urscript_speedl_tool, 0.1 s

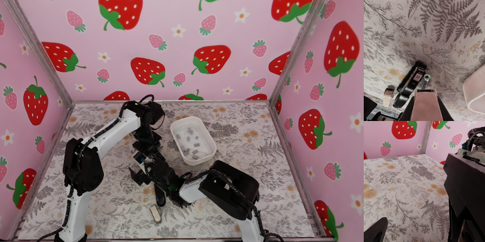R -172 764 428, -70 22 68, 65 -21 73, 95. L -129 767 455, 10 99 -13, 70 2 72, 27. Camera 885, 0 77 64, 100 0 0

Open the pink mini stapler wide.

speedl(in_tool([0.000, 0.000, 0.000, 0.00, 0.00, 0.00]), a=5) # right
rq_move(0) # right
speedl(in_tool([-0.017, -0.006, 0.014, 0.04, -0.03, -0.07]), a=5) # left
rq_move(211) # left
